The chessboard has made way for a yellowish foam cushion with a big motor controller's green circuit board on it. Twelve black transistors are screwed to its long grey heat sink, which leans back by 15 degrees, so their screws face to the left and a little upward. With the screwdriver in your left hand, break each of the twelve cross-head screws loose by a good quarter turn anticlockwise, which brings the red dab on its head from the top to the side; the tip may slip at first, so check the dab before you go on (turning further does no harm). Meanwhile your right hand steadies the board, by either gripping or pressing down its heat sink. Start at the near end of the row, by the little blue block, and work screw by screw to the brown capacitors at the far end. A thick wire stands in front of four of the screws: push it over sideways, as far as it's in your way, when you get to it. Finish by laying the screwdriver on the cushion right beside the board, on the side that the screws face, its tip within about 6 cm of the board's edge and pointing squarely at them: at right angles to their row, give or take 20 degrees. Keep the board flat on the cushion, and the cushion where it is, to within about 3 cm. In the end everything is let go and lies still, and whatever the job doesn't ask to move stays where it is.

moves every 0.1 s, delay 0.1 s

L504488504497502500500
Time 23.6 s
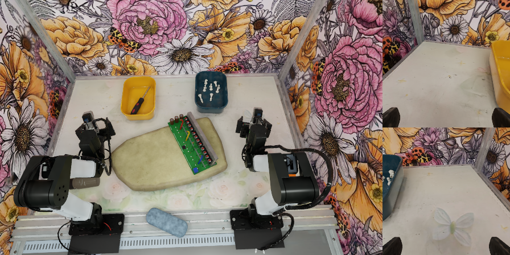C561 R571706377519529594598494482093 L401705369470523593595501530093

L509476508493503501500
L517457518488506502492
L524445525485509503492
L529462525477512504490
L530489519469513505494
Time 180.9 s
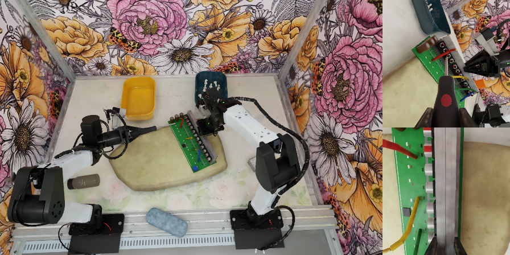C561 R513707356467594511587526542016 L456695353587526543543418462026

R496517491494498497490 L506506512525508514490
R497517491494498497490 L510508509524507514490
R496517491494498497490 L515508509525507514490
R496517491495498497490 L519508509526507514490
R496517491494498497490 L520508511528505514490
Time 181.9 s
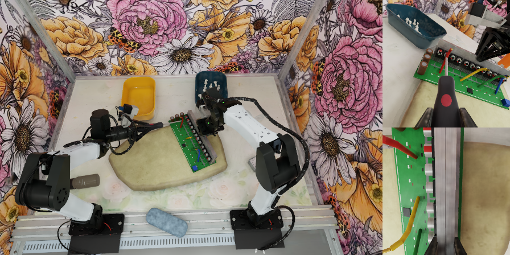C561 R513707356467594511587526541016 L462697358588527539547461421026

R496517491495496497490 L508502507551510523490
R496517490495496497490 L507503507557512526490
R496517490495496498490 L510504500551511524490
R496517490495496498490 L512505492543509520490
R496517490495496497490 L510507486536507517490
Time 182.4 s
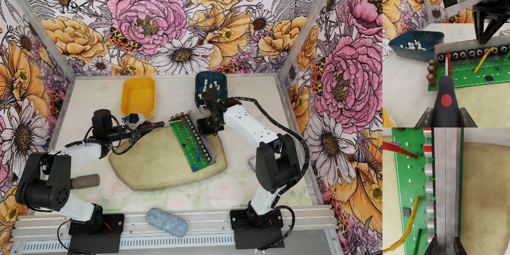C561 R513707356467594512588526541016 L464697358588527540536518408026

R496517490495496497490 L508507482532505515490
R496517490495496498490 L507502484531505514490
R496517490495496498490 L506500487530504514490
R496517490495496497490 L502500496529504513490
R496517490495496497490 L498502503526504512490
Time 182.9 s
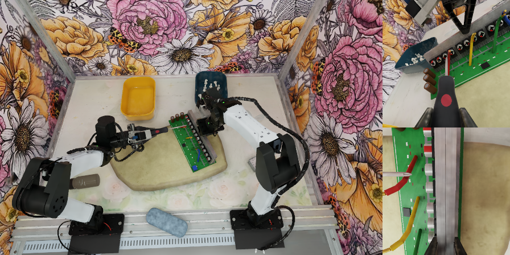C561 R513707356467594512588526541016 L468698352588527540520555419026

R496518490495496497490 L496503507521502510490
R496517490495496498490 L496504509520502510490
R496517490494496498490 L495504512519502510490
R496517490495496497490 L495504513518502509490
R496517490495496497490 L498504512520503509490
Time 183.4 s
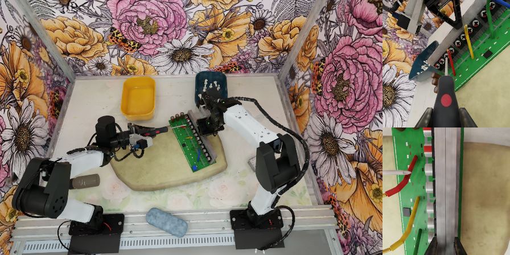C561 R513707356467594512588526541016 L467698353587527541507576435026

R496518490495496497490 L501506508521504510490
R496517490495496497490 L502505506516503508490
R496518490494496497490 L502502505511501505490
R496518490495496497490 L501500505506500503490
R496517490495496497490 L501501505503499502490
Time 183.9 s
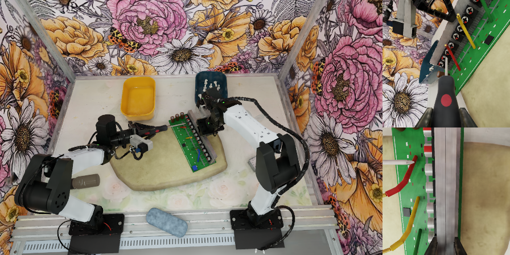C561 R513707356467594512588526541016 L467699355587528541496586449026

R496517490495496497490 L500501505
R496517490495496498490 L501503503
R496518490495496497490 L500504503
R496518490494496497490 L500503503
R496518490494496497490 L500502502
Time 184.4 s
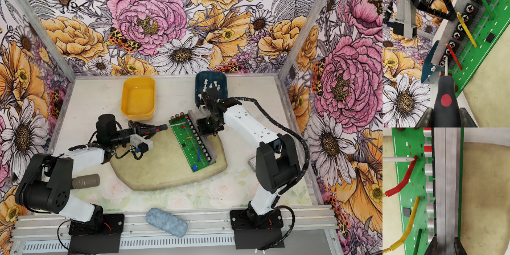C561 R513707356467594512588526541016 L467699356587528541495587451026

R496517490495496497490
R496517490495496497490
R496518490495496497490
R496517490495496497490
R496518490494496497490
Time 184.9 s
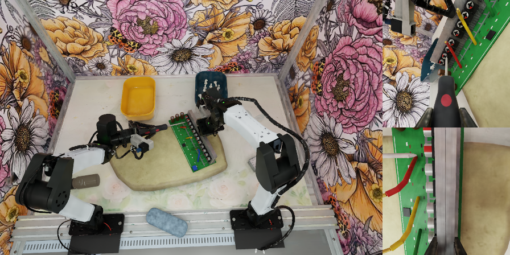C561 R513707356467594512588526541016 L467700356586529543495587451026

R496518490494496497490 L502499502
R496518490495496497490 L504500504
R496517490495496497490 L506500506
R496517490495496497490 L505500506
R496518490494496497490 L503499504
R496518490494496497490 L501499503
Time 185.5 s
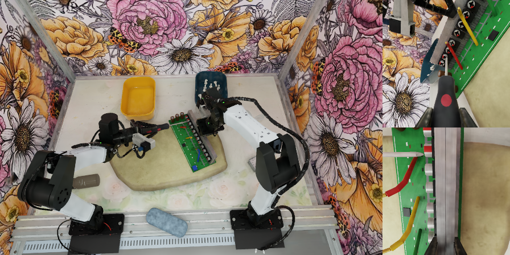C561 R513707356467594512588526541016 L468700358586529542495587451026

R496518490495496497490 L500499502
R496517490495496497490
R496518490495496497490
R496518490494496497490
R496518490494496497490
R496517490495496497490
R496518490495496497490
R496517490495496497490
R496518490494496497490 L502500501
R496518490494496497490 L505501503
R496517490495496497490 L507502504
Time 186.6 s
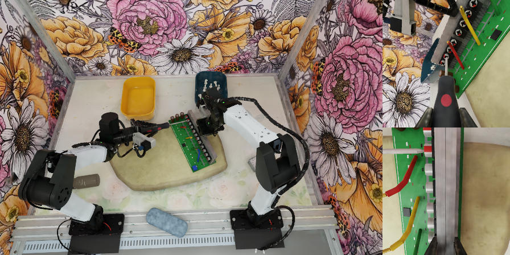C561 R513707356467594512588526541016 L469700358586528543495587451026

R496517490495496497490 L509503503
R496518490495496497490 L506502502
R496518490494496497490 L504502502493497497490
R496518490494496497490 L504502503486495494490
R496518490495496497490 L504502503467489485490
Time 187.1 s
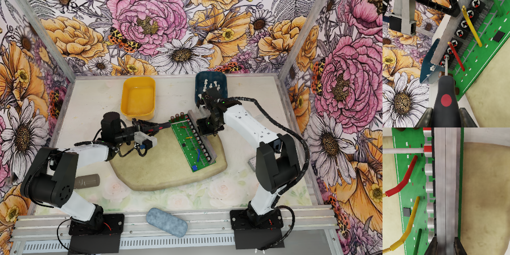C561 R513707356467594512588526540016 L470700359586528542498585448026

R496517490495495497490 L504501503450485477490
R496518490495495497490 L504501502437481471490
R496518490494495497490 L503501502431479469490
R496517490495495497490 L503501502428478467490
R496518490495495498490 L503502502426478466490
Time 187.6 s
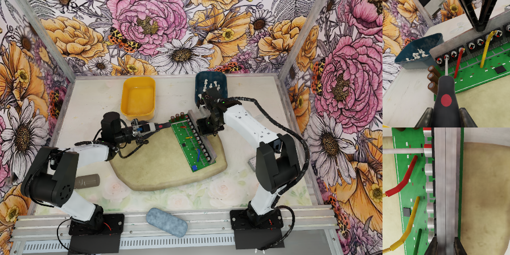C561 R513707356467594512588526540016 L470700359586528542532536412026

R496518490495495497490 L503502502425478466490
R496517490495495497490 L504502501425478466490
R496518490495495497490 L504501501425478466490
R496518490495495497490 L504501501425478466490
R496518490495495498490 L504501501425478466490
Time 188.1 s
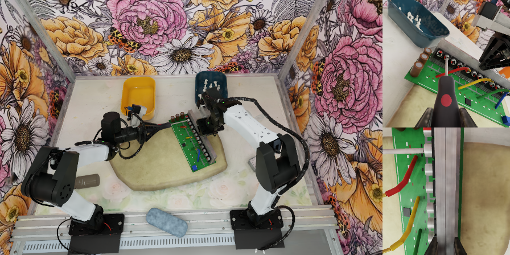C561 R513707356467594512588526540016 L470700359586528543550442436026

R496517490495495498490 L504501501425479465490
R496518490495495497490 L502501500446485475490
R496517490495495497490 L500501499467491485490
R496517490495495497490 L500500499485496493490
R496518490495495497490 L501500499493499496490
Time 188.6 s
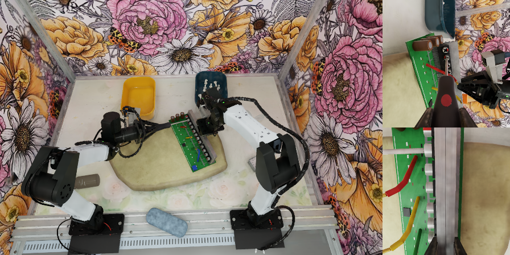C561 R513707356467594512588526540016 L470700360586528543530405501026

R496518490495495497490 L501500499497500498490
R496518490495495497490
R496518490495495497490
R496517490495495498490
R496517490495495498490
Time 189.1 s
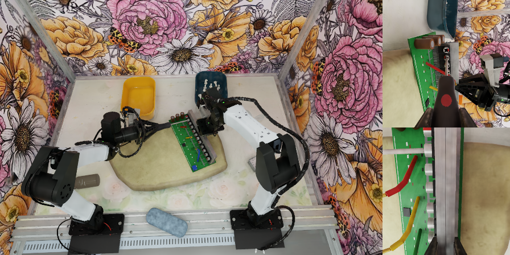C561 R513707356467594512588526540016 L470700360586528543527404507026

R496518490495495497490
R496518490495495497490 L493498497507503503490
R496517490495495498490 L487496495512504506490
R496517490495495497490 L486496493513505506490
R496518490494495497490 L486495492510504505490
R496517490495495497490 L488495491506503503490
R496517490495495497490 L491495493509504504490
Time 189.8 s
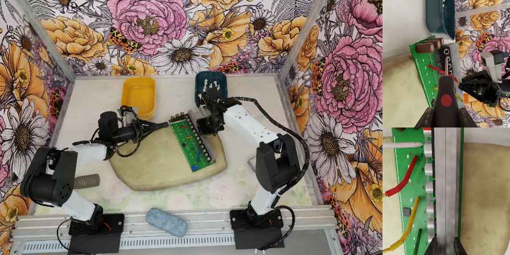C561 R513707356467594512588526540016 L467700360586527543532405497026

R496517490495495497490 L491497496512505506490
R496518490494495497490 L492498499514506507490
R496518490494495497490 L494498499512505506490
R496518490495495497490 L497497500515506507490
R496518490495495497490 L500497500519507509490
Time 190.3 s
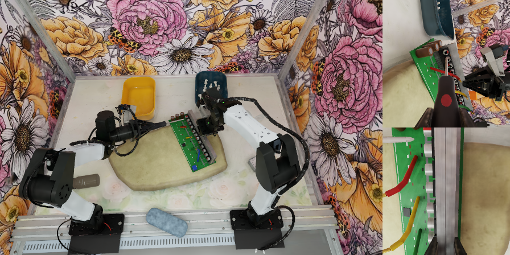C561 R513707356467594512588526540016 L465699360586527543537409483026

R496518490494495497490 L500498500536512518490
R496518490494495497490 L499500499552517525490
R496518490495495497490 L498502498563520531490
R496518490495495497490 L498503497569522534490
R496517490494495497490 L499502497572523535490
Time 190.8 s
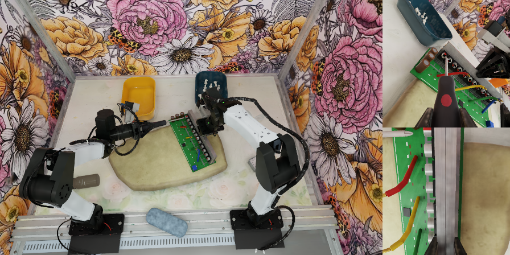C561 R513707356467594512588526540016 L465698361586527543550440437026

R496518490494495497490 L499501497574523535490
R496518490495495497490 L499501497575523536490
R496517490495495497490 L499501497575523536490
R496517490494495497490 L499501497576523536490
R496518490494495497490 L498501497576523536490
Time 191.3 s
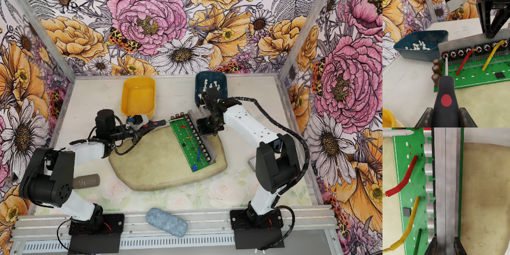C561 R513707356467594512588526540016 L465699361586527543534532412026

R496518490494495497490 L500502498562519530490
R496517490495495497490 L502503499548515523490
R496518490495495497490 L502503499530510514490
R496518490495495497490 L501502499517506509490
R496518490494495497490 L501500499509503505490
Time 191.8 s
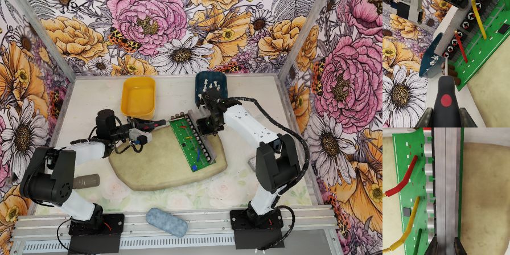C561 R513707356467594512588526540016 L465700362586528543500584446026

R496518490494495497490 L501499498505502502490
R496518490495495497490 L501499498
R496518490495495497490 L500500498
R496518490494495497490 L500500498
R496518490494495497490 L500500498
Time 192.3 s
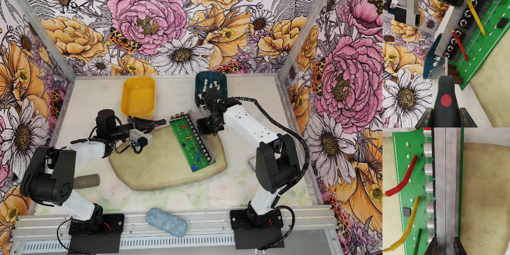C561 R513707356467594512588526540016 L465699362586527543496588452026

R496518490495495497490 L500500498
R496518490495495497490 L500500498
R496518490494495497490 L500500498
R496518490494495497490 L500500498
R496518490495495497490 L500501498
R496518490495495497490 L500500498
R496518490494495497490 L500500498
R496518490494495497490 L500501498
R496518490495495497490 L500500498
R496518490495495497490
R496518490494495497490
R496518490494495497490
R496518490495495497490
R496518490494495497490 L503500500
R496518490494495497490 L505501502
R496518490494495497490 L505501503
R496518490495495497490 L503501505
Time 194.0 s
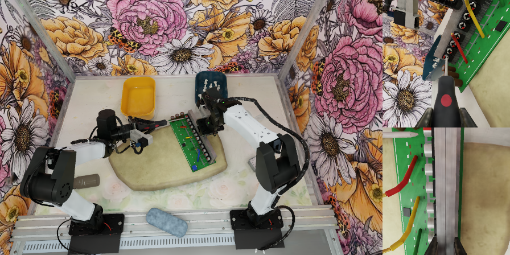C561 R513707356467594512588526540016 L466699361586528542496587451026

R496517490495495497490 L501501506
R496518490494495497490 L500501507
R496518490494495497490 L500501507
R496517490495495497490 L500501507
R496518490495495497490 L500501506
R496518490494495497490 L500501506
R496518490494495497490 L500500506
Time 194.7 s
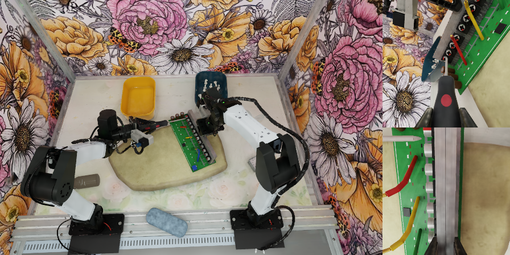C561 R513707356467594512588526540016 L467700361587528542496587451026

R496517490495495497490 L499499505
R496518490495495497490 L499499503
R496518490494495497490
R496518490494495497490
R496518490494495497490
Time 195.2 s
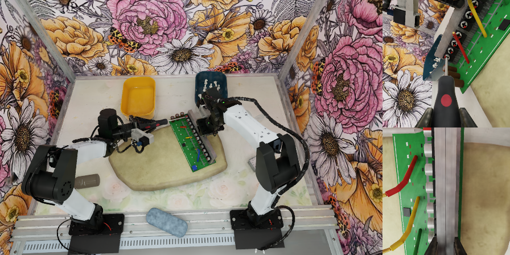C561 R513707356467594512588526540016 L466699363586527543496587452026

R496518490495495497490
R496518490494495497490
R496518490494495497490 L503501501
R496518490494495497490 L505502502
R496518490495495497490 L508503503
R496518490495495497490 L509502504
R496518490494495497490 L506501503
R496518490494495497490 L505501504493498497490
